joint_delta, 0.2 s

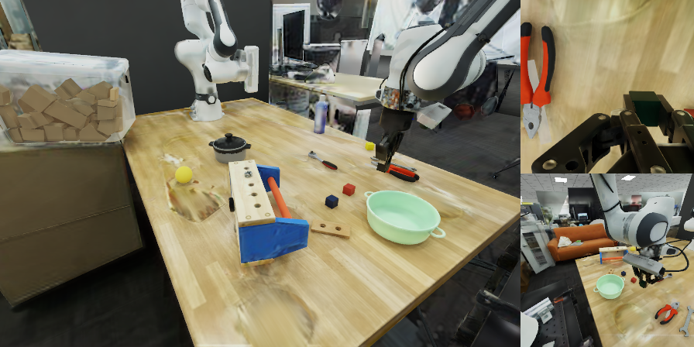R joints -29 23 18 -133 -16 155 -6, 517 -84 82, 2 -1 -100, -12 99 -1, 25. Camera 217 594 426, 69 -53 -49, -61 -79 -1

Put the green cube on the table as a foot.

R568607495690500403548475
